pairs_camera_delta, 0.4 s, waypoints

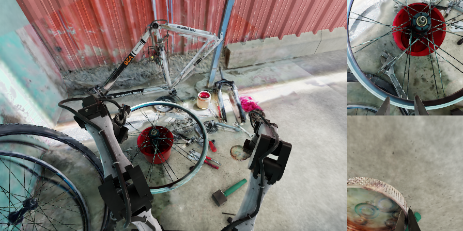R 414 224 918, 0 69 73, 86 37 -35, 3. L -216 88 705, 15 32 94, 92 30 -25, 28. Camera 924, -3 -68 -73

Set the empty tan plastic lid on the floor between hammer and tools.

R: position x=+7 y=+28 z=+23 rotation rx=-1.9 ry=+1.2 rz=+0.4 grip=-3 | L: position x=+0 y=+0 z=+0 grip=+1
